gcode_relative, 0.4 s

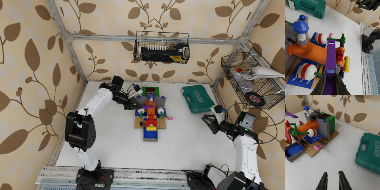R 271 -297 216, 70 59 -41, 64 -76 0, 20. L 337 76 215, -2 -83 -56, -90 -23 37, 18. Camera -128 51 879, 64 1 -77, 3 -100 1

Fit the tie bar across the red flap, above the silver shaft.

T1 G91 G1 X0.0 Y0.0 Z0.0 A0.0 B0.0 C0.0 S19.8
T2 G91 G1 X-0.7 Y-33.7 Z-14.7 A-2.9 B1.5 C-6.2 S0.0
